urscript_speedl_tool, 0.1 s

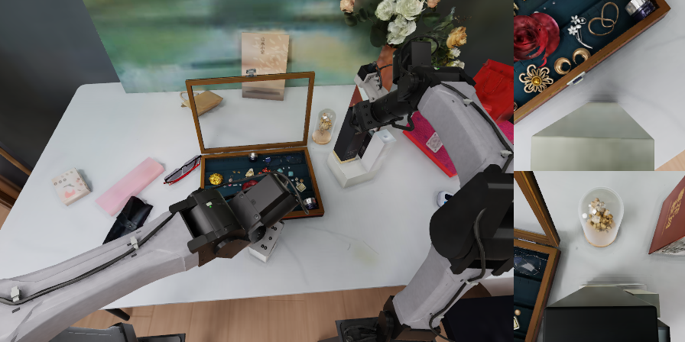R 263 483 503, -18 83 53, 95 1 32, 43. L 0 522 227, 21 88 43, 86 4 -51, 47. Camera 696, -2 82 58, 100 2 0

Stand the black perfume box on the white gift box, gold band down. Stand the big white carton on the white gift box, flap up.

speedl(in_tool([0.000, 0.000, 0.000, 0.00, 0.00, 0.00]), a=5) # right
rq_move(186) # right
speedl(in_tool([0.004, 0.002, 0.010, 0.03, 0.00, 0.01]), a=5) # left
rq_move(180) # left
